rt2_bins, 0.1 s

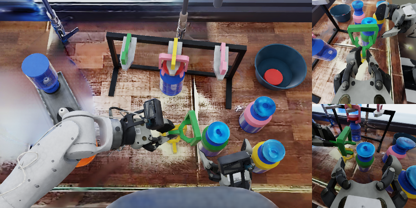R 367 -154 128, 95 23 -19, 25 -97 5, 114. L 398 -21 128, 15 -90 -40, -99 -16 -1, 10. Camera 166 20 893, 38 0 -92, 0 -100 0

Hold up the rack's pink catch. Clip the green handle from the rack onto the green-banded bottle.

0 125 128 121 130 129 122 12 127 128 127 128 128 125 255
